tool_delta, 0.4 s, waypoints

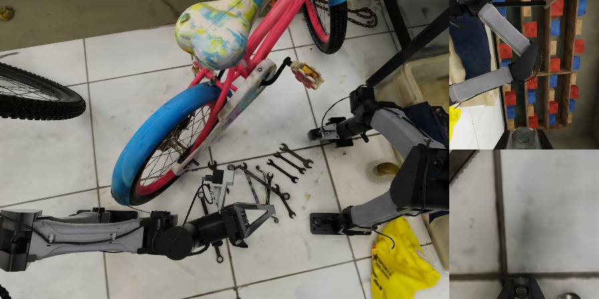R 368 865 222, -28 96 -6, -16 2 99, 13. L 96 531 -14, 94 -13 31, -12 -99 -7, 22. Camera 881, 1 98 21, 100 -1 0

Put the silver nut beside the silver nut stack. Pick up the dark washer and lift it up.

R500500500500500500495 L491510497487503493495
